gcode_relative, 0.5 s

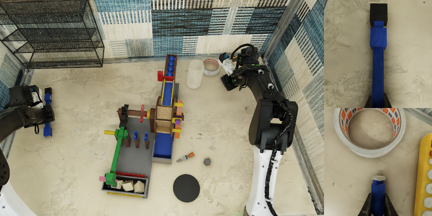R 594 -355 19, 49 15 -86, 43 -90 8, 18. L 465 414 15, 47 9 -88, 19 -98 0, 14. Camera 19 -46 827, 49 -2 -87, -5 -100 -1

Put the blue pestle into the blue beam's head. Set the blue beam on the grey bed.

T1 G91 G1 X-19.9 Y16.5 Z59.9 A1.1 B-2.6 C2.2 S0.2
T2 G91 G1 X-27.3 Y-35.6 Z53.3 A-7.3 B3.8 C1.1 S0.0
